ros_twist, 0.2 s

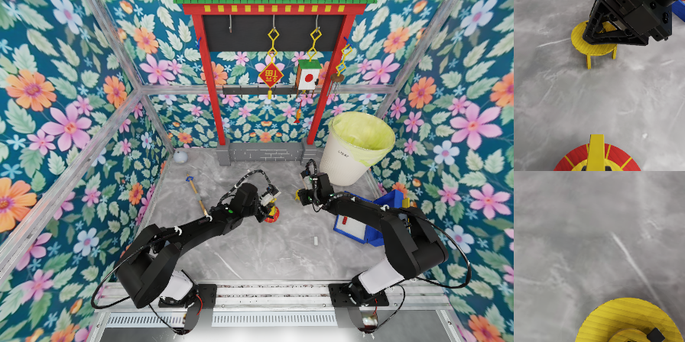R 399 -163 65, 61 21 -76, 33 -94 0, 37. L 302 -4 130, 41 -73 -55, -87 -50 1, 5. Camera -46 62 799, 62 0 -78, 0 -100 0

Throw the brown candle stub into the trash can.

right_twist: {linear: {x: 0.000, y: 0.000, z: 0.000}, angular: {x: 0.00, y: 0.00, z: 0.00}}
right_gripper: {position: 0.038}
left_twist: {linear: {x: 0.006, y: 0.005, z: -0.003}, angular: {x: 0.01, y: 0.02, z: 0.00}}
left_gripper: {position: 0.000}
